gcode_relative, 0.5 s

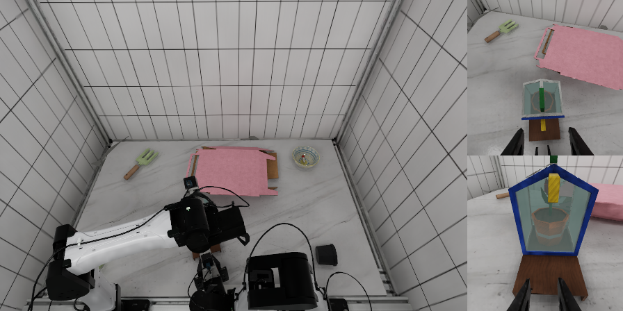R 153 37 66, 92 33 -20, 33 -94 0, 26. L 211 42 271, 72 19 -66, 27 -96 2, 44. Camera -130 -64 898, 66 1 -75, 0 -100 -1

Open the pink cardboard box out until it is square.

T1 G91 G1 X17.8 Y-23.5 Z3.6 A-0.7 B1.4 C2.1 S41.9
T2 G91 G1 X-1.4 Y-11.7 Z19.4 A-3.8 B-1.2 C-3.9 S45.3
